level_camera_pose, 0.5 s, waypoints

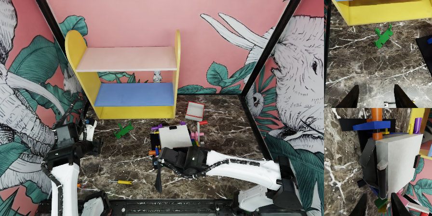R 70 693 300, -6 80 60, -4 -60 80, 34. L -299 658 348, 7 77 63, 99 0 -11, 50. Camera 878, 0 77 64, 100 0 0
R517673325494580560496440580034 L425664337507577563599500489050

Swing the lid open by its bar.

R519673326490574566489433574035 L425664337507577564599500490050
